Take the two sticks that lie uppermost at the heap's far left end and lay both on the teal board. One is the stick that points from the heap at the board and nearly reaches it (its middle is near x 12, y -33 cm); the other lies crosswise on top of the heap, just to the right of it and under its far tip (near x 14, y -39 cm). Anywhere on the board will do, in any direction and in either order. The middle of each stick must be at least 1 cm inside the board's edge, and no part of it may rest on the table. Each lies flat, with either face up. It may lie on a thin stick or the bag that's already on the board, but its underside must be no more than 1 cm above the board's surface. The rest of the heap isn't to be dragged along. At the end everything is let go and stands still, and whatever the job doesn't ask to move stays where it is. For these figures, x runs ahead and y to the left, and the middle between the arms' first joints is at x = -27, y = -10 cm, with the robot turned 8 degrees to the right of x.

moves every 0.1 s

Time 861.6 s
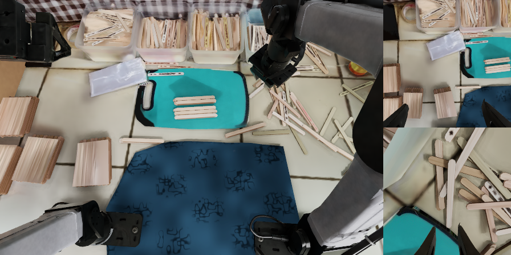C569 R546629335506599512564506424026 L435569312502589546600500497092

hold
R498504500499502500500
R496508501499503501500
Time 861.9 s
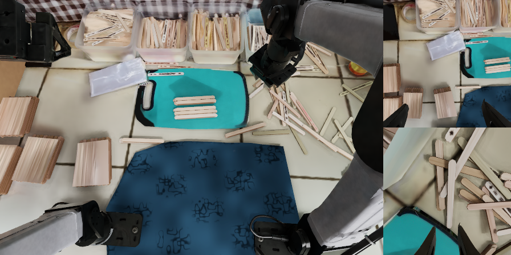C569 R546630335506599512564506423026 L435569312502589546600500497092

R495514499497503501500
R496517497496503500500
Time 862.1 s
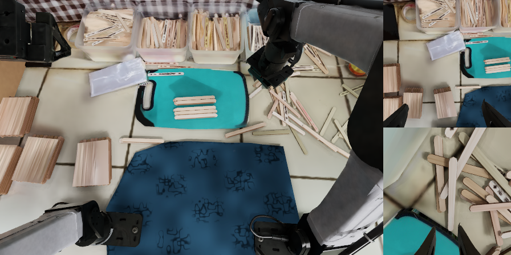C569 R545632335506599510563504422026 L435569312502589546600500497092

R497512497497502500500
R498510497497501500500
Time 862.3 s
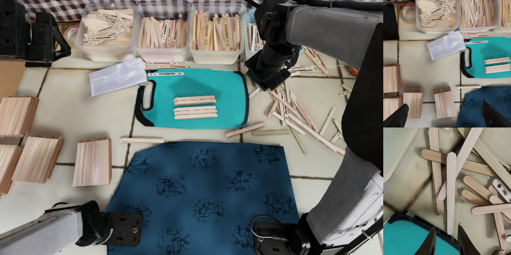C569 R545635334506599508562503422026 L435569312502589546600500497092

R500508497
R500510497497500500500
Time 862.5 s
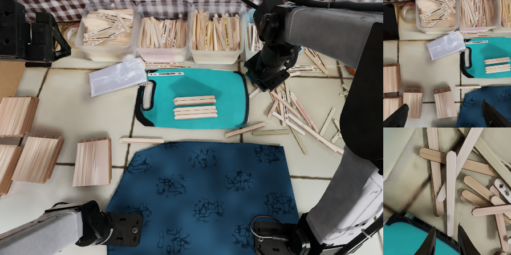C569 R545636334506600507562502421026 L435569312502589546600500497092

R500508496
R500508495497500500500
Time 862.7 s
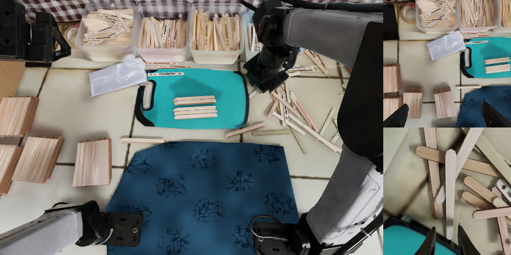C569 R545637334506600506562501421026 L435569312502589546600500497092

R500507495497500500500
R500507496497500500500
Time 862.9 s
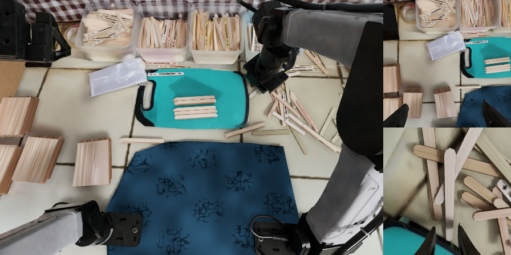C569 R545637334506600506562501421026 L435569312502589546600500497092

R500508495497500500500
R500507495497500500500
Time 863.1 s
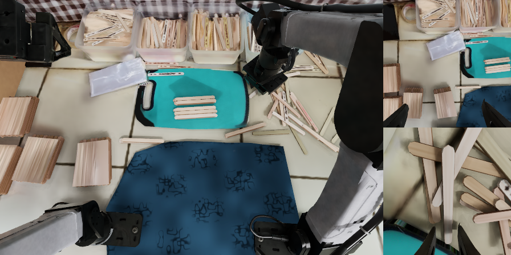C569 R545639333507600504562499421026 L435569312502589546600500497092

R500504496
R500503497
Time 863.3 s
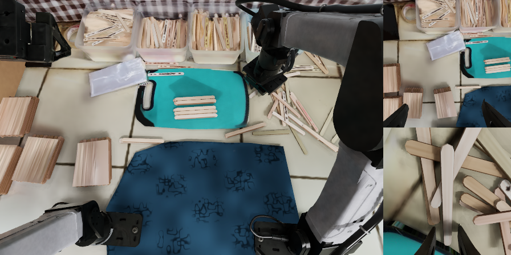C569 R545640333507600504562499421026 L435569312502589546600500497092

R500502497
R500502497
R500502497
R500502497
R500502497
R500502497
R500501497
R500501498
R500501498
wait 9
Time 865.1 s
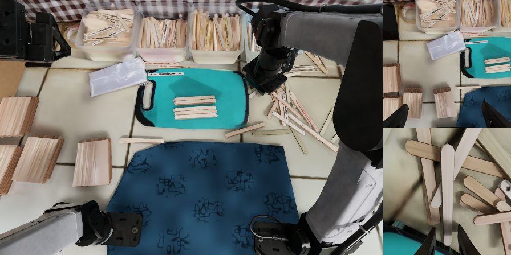C569 R545640333507600504562499421026 L435569312502589546600500497092

R500501499499500500481
R500501499499500500481
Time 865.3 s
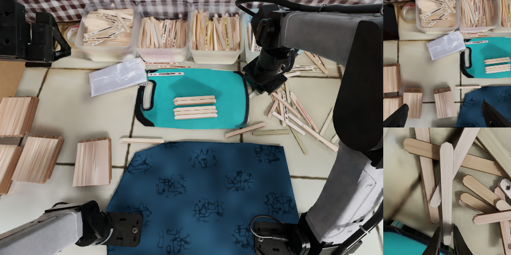C569 R545640333506600503562499421012 L435569312502589546600500497092

R500501500500500500493
hold
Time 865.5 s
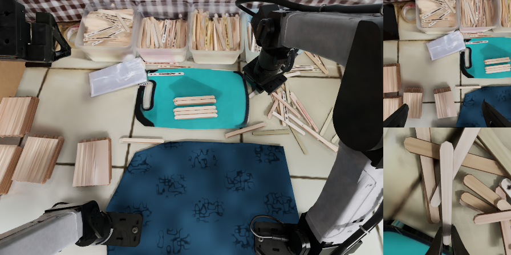C569 R544640333506600503562499421010 L435569312502589546600500497092

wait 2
R501498501501500500500
R501495502
R500489503503500500500
R500483506506500500500
R500478507507500500500
R500474507508500500500
R500472507508500500500
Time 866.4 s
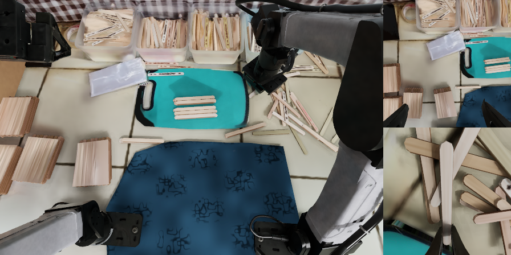C569 R544639333506600503562499421010 L435569312502589546600500497092

R500471507509500500500
R500473507508500500500
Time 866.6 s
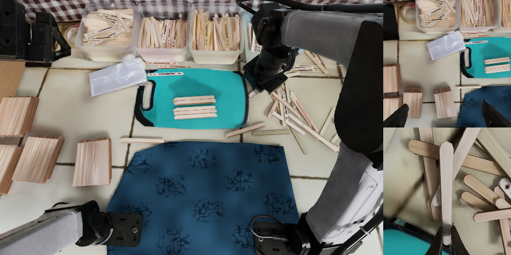C569 R544638333506600504562500421010 L435569312502589546600500497092

R500474506507500500500
R501477505507500500500
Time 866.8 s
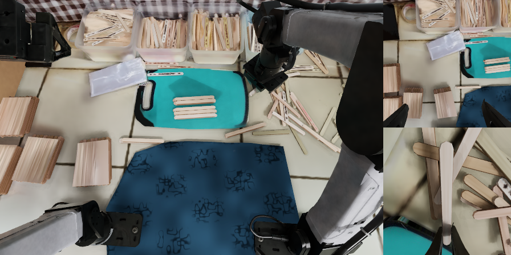C569 R544638334506600505562501421010 L435569312502589546600500497092

R500478506507500500500
R501479505506500500500
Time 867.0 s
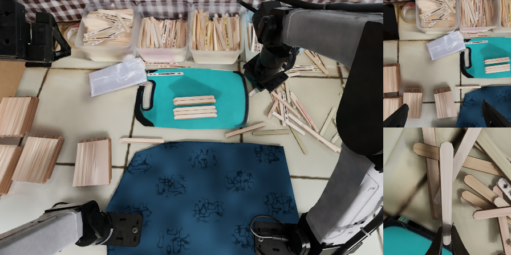C569 R544637334506600505562501421010 L435569312502589546600500497092

R501479505506500500500
R501482504505500500500
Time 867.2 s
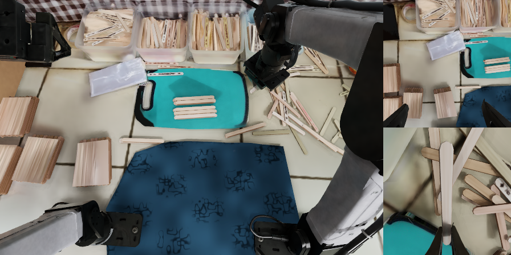C569 R544634335505599509562504422010 L435569312502589546600500497092

R501489502503500500500
R501497500
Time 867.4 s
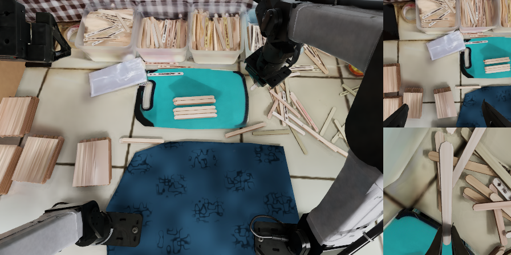C569 R544632335505599511562506422010 L435569312502589546600500497092

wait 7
R493499496499497500500
R485498492498494500500
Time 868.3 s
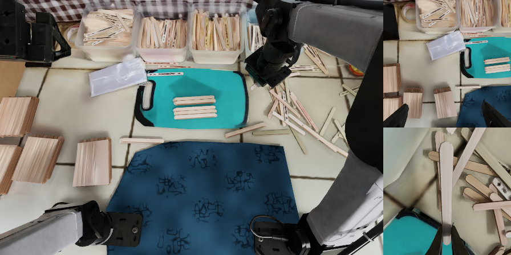C569 R544632335505599510562505422010 L435569312502589546600500497092

R472496487497488501500
R462494484497484502500
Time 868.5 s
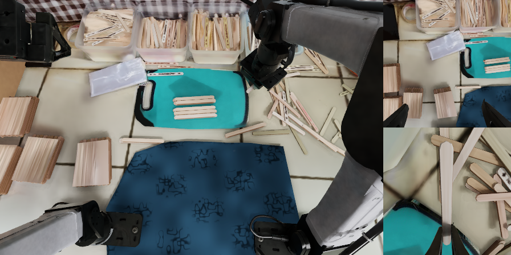C569 R541632333505600508565503424010 L435569312502589546600500497092

R468494488499486502500
R466496487498485503500
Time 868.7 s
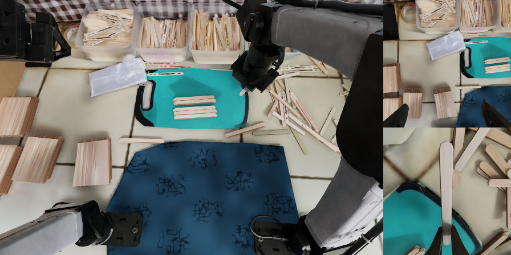C569 R535631330505600508572502431010 L435569312502589546600500497092

R465498485497485504500
R465499485497485504500
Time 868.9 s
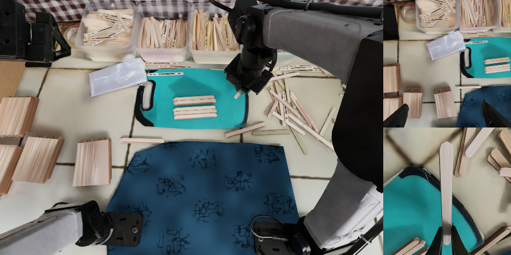C569 R530631328504600506577501436010 L435569312502589546600500497092

R467502487497487505500
R473505488497489504500
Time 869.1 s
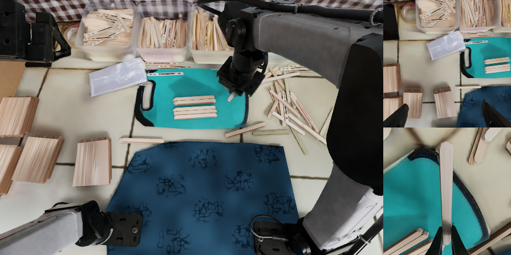C569 R525631326502600506581501441010 L435569312502589546600500497092

R477506489497491504500
R481507490497493503500
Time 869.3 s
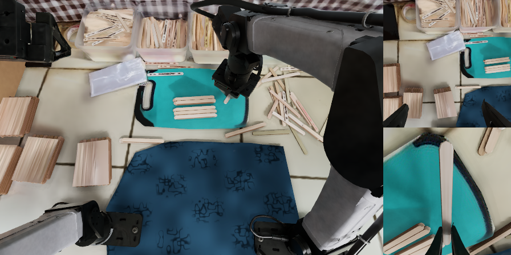C569 R523631325502600505583501444010 L435569312502589546600500497092

R487510492496495503500
R492512493496497502500
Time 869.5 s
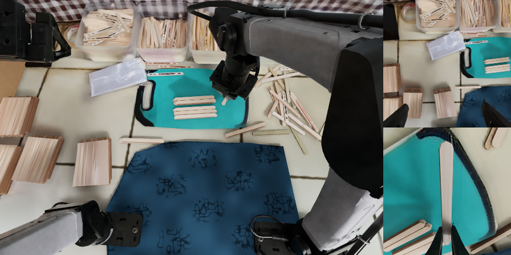C569 R522632324501600504584501446010 L435569312502589546600500497092

R494514494495498501500
R495516494494498501500
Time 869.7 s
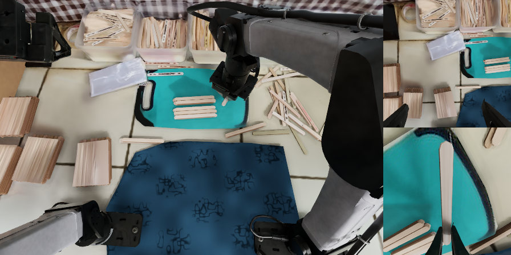C569 R522632323501600504584501446010 L435569312502589546600500497092

R495516495495498501500
R494518495495498501500
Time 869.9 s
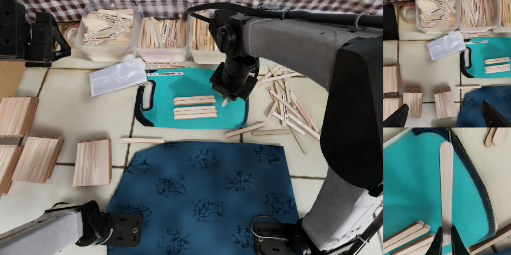C569 R522633323502600503584500446010 L435569312502589546600500497092

R495519494494498501500
R495518494494498501500
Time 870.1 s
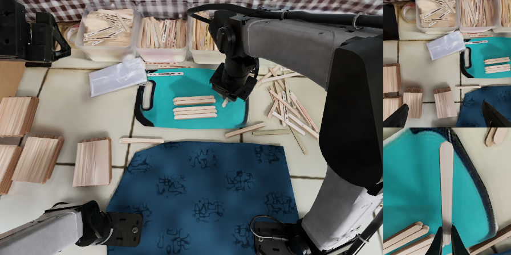C569 R522633323502600502584500446010 L435569312502589546600500497092

R495517494494498501500
R495514495495498501500
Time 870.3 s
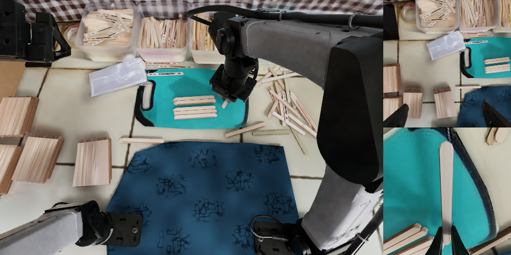C569 R522634323502600502584499446010 L435569312502589546600500497092

R494513496496499501500
R494512496496499502500
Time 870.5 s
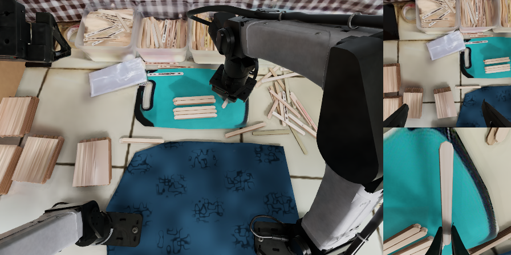C569 R522635323502600501584499446010 L435569312502589546600500497092

R494512496496499502500
R495510497497499501500
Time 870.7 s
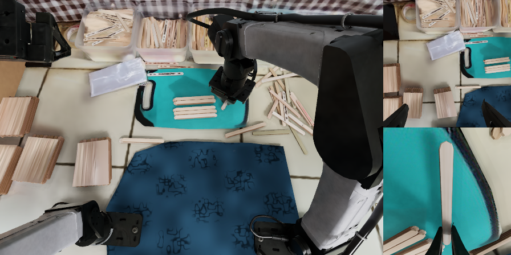C569 R522636322502600499584498446010 L435569312502589546600500497092

R496506498
R497502500
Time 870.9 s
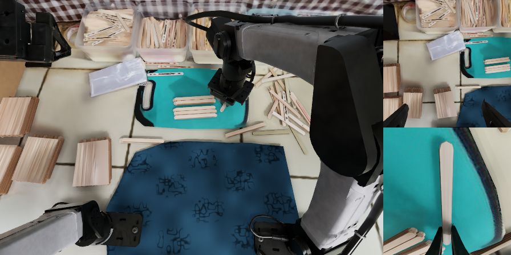C569 R521637321502600498584497447010 L435569312502589546600500497092

hold
hold
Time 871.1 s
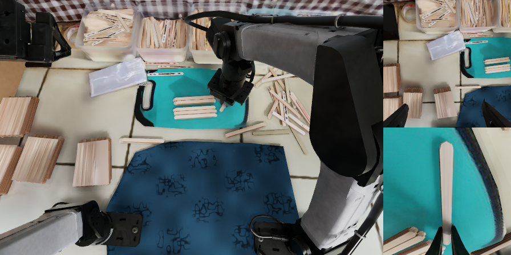C569 R521637321501600497585498447010 L435569312502589546600500497092

hold
R500500501500500500510
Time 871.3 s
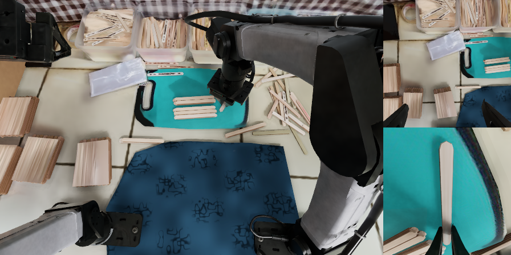C569 R521637321501600498585498447010 L435569312502589546600500497092

R500500501500500500510
R500500501500500500506
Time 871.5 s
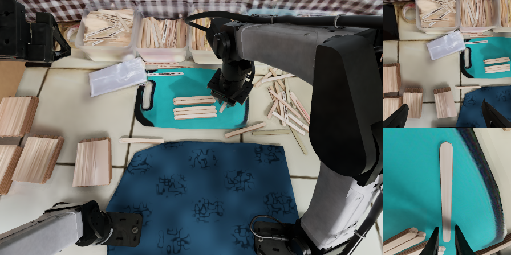C569 R521637321501600497585498447018 L435569312502589546600500497092

hold
hold
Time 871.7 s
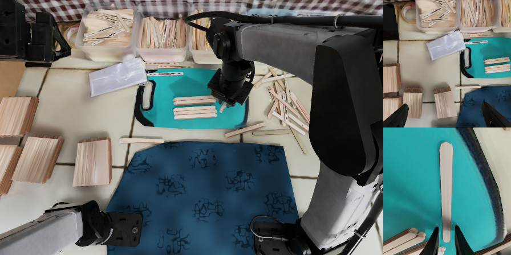C569 R521638321501600497585498447018 L435569312502589546600500497092

hold
R500496502501500501500
R500493503502500501500
R499487505504500502500
R499480506506500502500
R505476510506505502500
R512473514506510502500
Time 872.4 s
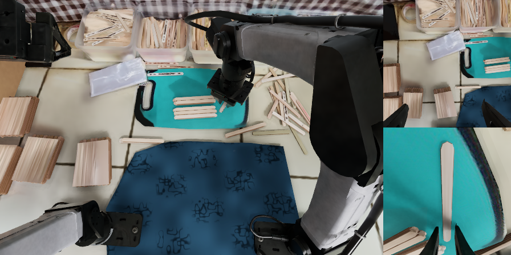C569 R521637322501600498585498447018 L435569312502589546600500497092

R523472521507516502500
R533471527507522502500
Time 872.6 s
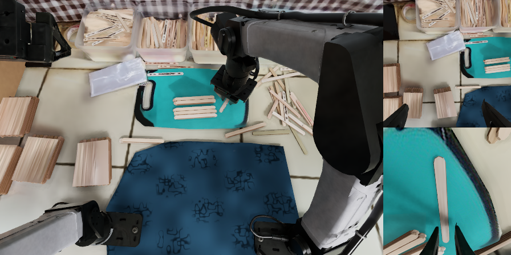C569 R524636324500600499581499441018 L435569312502589546600500497092

R539473530507526502500
R539475530507527501500
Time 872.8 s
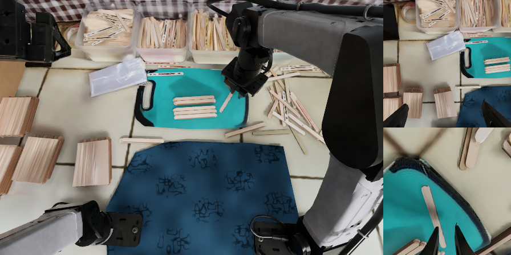C569 R530633328500600501572501431018 L435569312502589546600500497092

R526480521506519501500
R527484520505520500500
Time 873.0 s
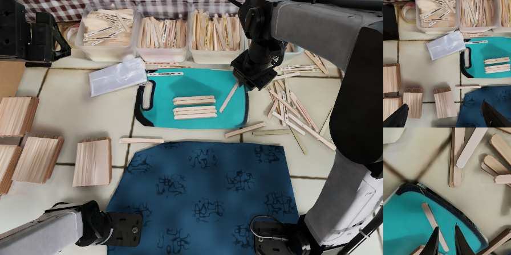C569 R534632332499600503565503424018 L435569312502589546600500497092

R532487521504522500500
R527488519503518500500
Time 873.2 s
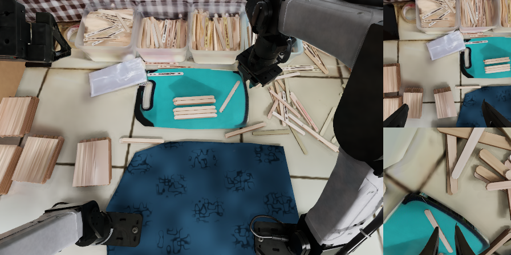C569 R538630335499600505558505419018 L435569312502589546600500497092

R531494519502520499500
R531497517501520499500
